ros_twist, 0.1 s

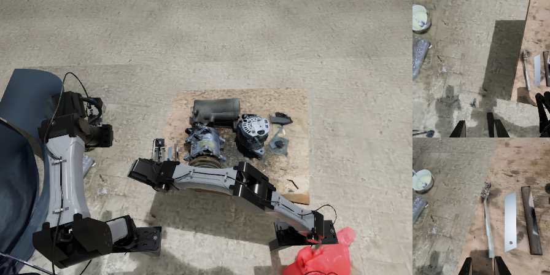R 265 217 80, 70 19 -69, 8 -98 -18, 22. L 279 364 248, 45 0 -89, -1 -100 0, 26. Camera -122 48 901, 51 -2 -86, -4 -100 0

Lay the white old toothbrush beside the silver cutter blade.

right_twist: {linear: {x: -0.001, y: 0.003, z: -0.008}, angular: {x: 0.00, y: 0.00, z: 0.00}}
right_gripper: {position: 0.021}
left_twist: {linear: {x: 0.000, y: 0.000, z: 0.000}, angular: {x: 0.00, y: 0.00, z: 0.00}}
left_gripper: {position: 0.026}
